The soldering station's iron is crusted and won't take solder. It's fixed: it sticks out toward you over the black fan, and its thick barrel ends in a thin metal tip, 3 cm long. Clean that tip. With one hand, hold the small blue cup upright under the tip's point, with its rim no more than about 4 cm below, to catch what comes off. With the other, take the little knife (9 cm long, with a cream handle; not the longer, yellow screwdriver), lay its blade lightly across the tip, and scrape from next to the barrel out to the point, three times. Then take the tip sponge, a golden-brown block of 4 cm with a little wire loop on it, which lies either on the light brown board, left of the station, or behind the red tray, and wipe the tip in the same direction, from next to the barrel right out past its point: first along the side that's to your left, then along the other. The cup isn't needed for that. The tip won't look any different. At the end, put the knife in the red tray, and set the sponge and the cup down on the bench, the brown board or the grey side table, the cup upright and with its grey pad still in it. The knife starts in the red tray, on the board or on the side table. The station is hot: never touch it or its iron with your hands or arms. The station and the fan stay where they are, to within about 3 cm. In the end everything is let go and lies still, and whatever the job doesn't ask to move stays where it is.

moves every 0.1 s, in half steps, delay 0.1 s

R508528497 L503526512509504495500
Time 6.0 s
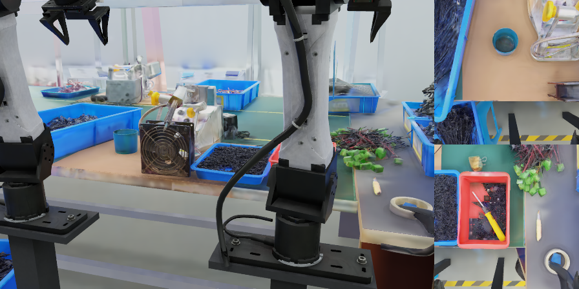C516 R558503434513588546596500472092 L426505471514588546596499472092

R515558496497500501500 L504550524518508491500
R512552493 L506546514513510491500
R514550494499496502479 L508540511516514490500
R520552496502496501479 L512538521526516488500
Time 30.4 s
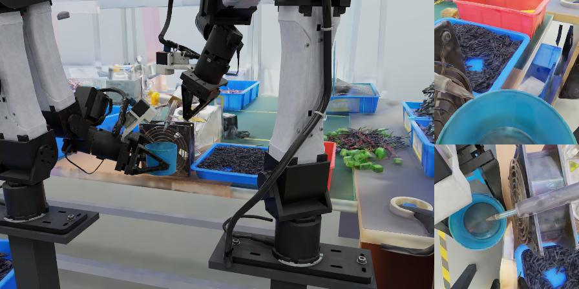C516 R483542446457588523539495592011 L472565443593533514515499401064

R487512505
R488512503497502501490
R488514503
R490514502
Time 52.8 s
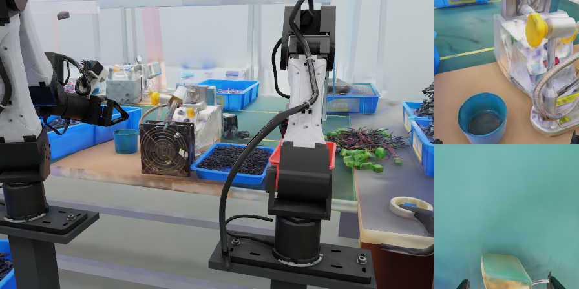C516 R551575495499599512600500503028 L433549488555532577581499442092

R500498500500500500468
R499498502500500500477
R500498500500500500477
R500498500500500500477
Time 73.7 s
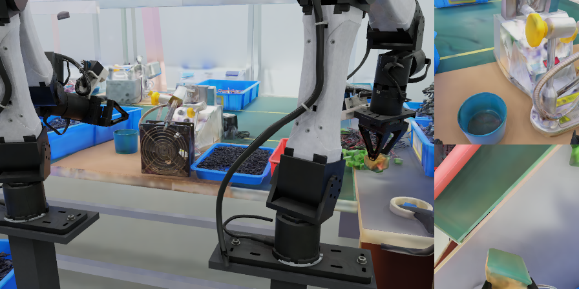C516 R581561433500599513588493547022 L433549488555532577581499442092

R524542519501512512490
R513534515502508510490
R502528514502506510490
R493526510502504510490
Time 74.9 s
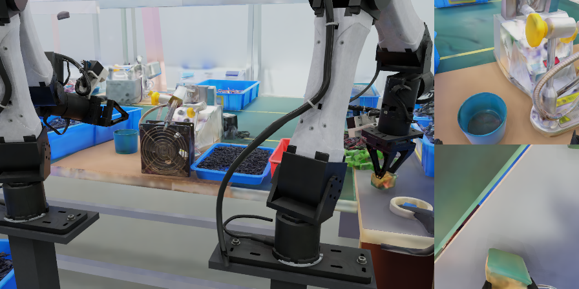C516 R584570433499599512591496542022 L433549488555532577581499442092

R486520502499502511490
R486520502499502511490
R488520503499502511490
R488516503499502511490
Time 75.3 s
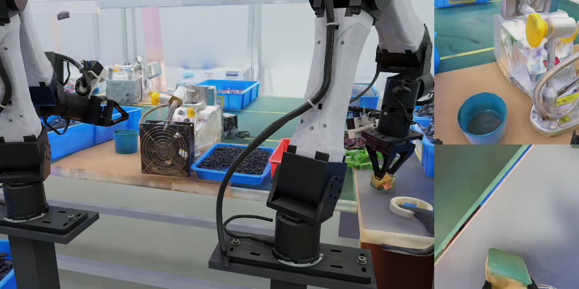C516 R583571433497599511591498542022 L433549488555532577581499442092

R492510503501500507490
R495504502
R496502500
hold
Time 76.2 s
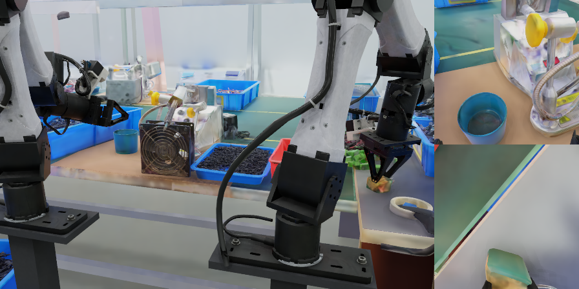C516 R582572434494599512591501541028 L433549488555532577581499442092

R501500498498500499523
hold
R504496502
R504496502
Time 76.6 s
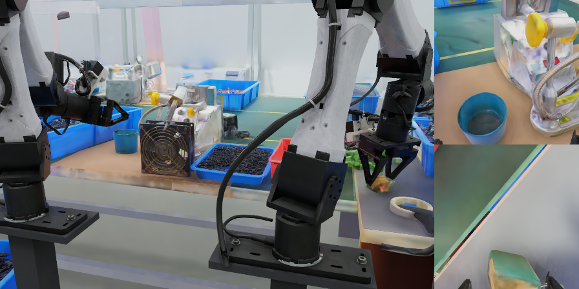C516 R582573433493599512591501541051 L433549488555532577581499442092

R504496502
R504498502
R509454509505500494500
R516410517510500489500
R518376518513500486505
R517356515514500485505
R504378502507500490539
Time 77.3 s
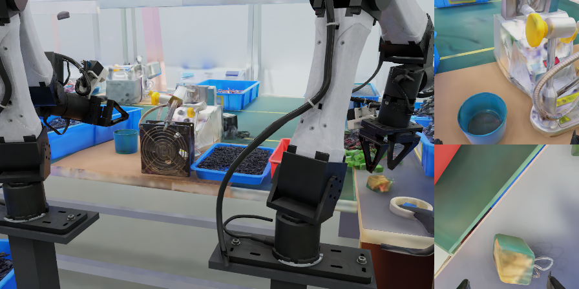C516 R582560433493599511591502541055 L433549488555532577581499442092

R495410493502500496537
R496448494501500498517
R504466502505500494500
R508472506506500492500
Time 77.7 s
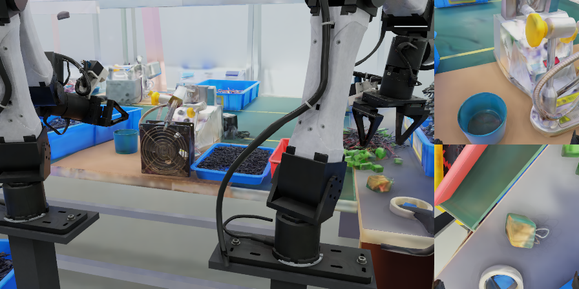C516 R580552431491599509591505541091 L433549488555532577581499442092

R508474506506500492500
R508472506506500492500
R508472506506500492500
R505476504505500494500
R504484502504500495500
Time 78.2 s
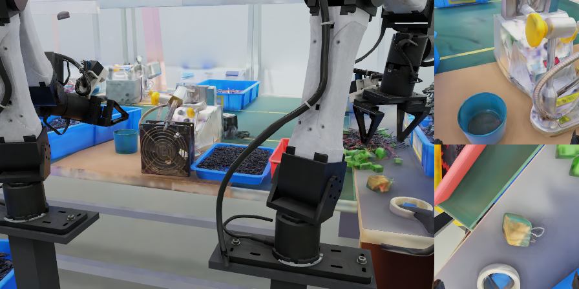C516 R581549432494599511591501541091 L433549488555532577581499442092

R502492501
hold
hold
hold
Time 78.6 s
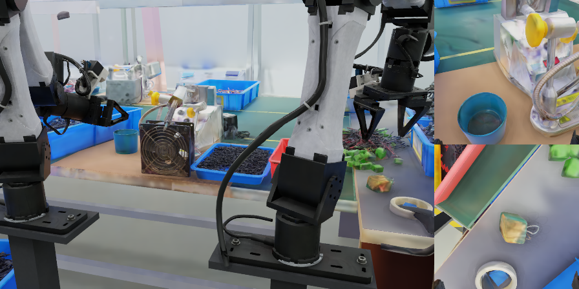C516 R581549432494599512591500541091 L433549488555532577581499442092

hold
hold
hold
hold
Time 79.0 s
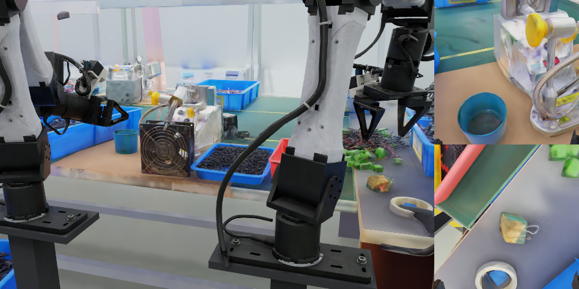C516 R581549432494599512591500541091 L433549488555532577581499442092

hold
hold
hold
hold
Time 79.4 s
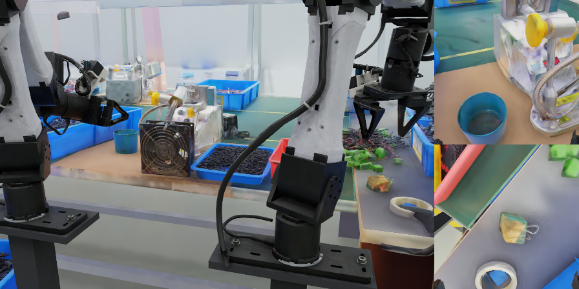C516 R581549432494599512591500541091 L433549488555532577581499442092

hold
hold
hold
hold
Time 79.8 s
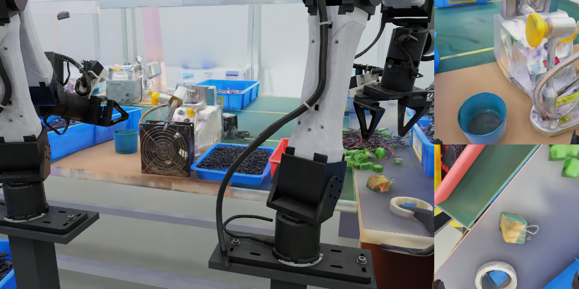C516 R581549432494599512591500541091 L433549488555532577581499442092

done
